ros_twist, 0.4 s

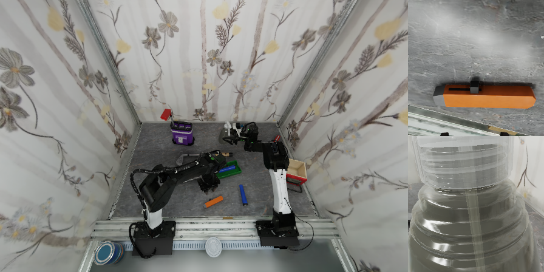R 538 -84 110, 19 98 -2, 98 -19 -2, 74. L 165 32 87, -24 -10 -97, 39 -92 0, 34. Camera -112 73 897, 63 -2 -78, -1 -100 1

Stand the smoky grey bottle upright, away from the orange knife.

right_twist: {linear: {x: 0.002, y: 0.000, z: -0.026}, angular: {x: 0.01, y: 0.00, z: 0.01}}
right_gripper: {position: 0.033}
left_twist: {linear: {x: 0.000, y: 0.000, z: 0.000}, angular: {x: 0.00, y: 0.00, z: 0.00}}
left_gripper: {position: 0.034}
